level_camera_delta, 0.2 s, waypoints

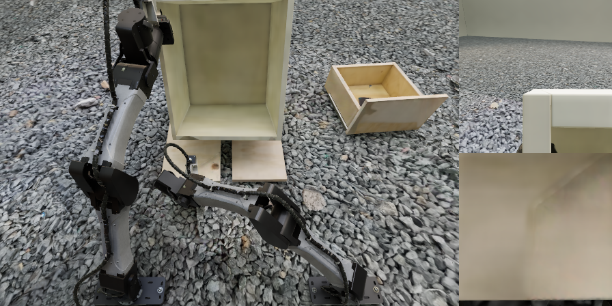R -140 813 419, -2 78 62, 100 2 1, 92. L -204 344 701, 1 -9 100, 100 -1 -1, 13. Camera 828, -2 82 57, 100 2 0

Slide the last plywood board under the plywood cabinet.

R508484526514507501501 L499502500499500500487
